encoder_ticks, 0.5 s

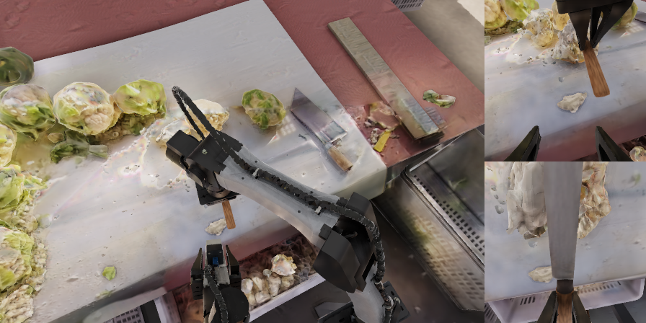R joints 30 126 117 -79 7 38, 388 -32 111, 9 -8 -99, -16 -99 7, 16. L joints -50 71 19 21 -31 -13, 271 40 97, 86 -23 -45, -30 -95 -8, 57. Camera 160 26 746, 41 -19 -89, -41 -91 1
2387,3481,3378,1153,2123,2485,16,1478,2861,2266,2286,1700,1904,57

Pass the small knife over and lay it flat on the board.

2426,3486,3417,1163,2151,2544,9,1435,2932,2301,2389,1586,1862,57
